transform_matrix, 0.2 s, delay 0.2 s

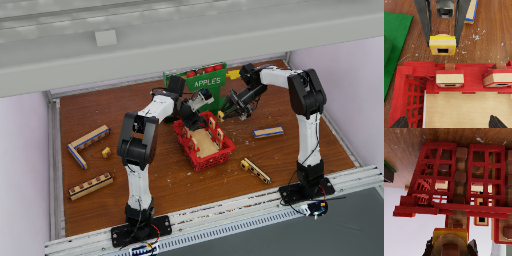R 342 -90 131, -12 84 -53, -98 -17 -5, 30. L 318 9 155, 13 -69 -71, -98 -18 -1, 71. Camera -598 311 1164, 65 -19 -74, -27 -96 1
right matrix: 0.131 -0.984 -0.117 0.342 -0.515 -0.168 0.841 -0.090 -0.847 -0.050 -0.529 0.131; gripper: 0.030
left matrix: 0.118 -0.984 0.133 0.318 -0.698 -0.177 -0.694 0.009 0.707 -0.011 -0.707 0.155; gripper: 0.071

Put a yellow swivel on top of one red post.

right matrix: 0.084 -0.983 -0.165 0.333 -0.490 -0.185 0.852 -0.082 -0.868 0.010 -0.497 0.120; gripper: 0.000
left matrix: 0.118 -0.984 0.132 0.320 -0.697 -0.177 -0.695 -0.006 0.707 -0.010 -0.707 0.140; gripper: 0.072
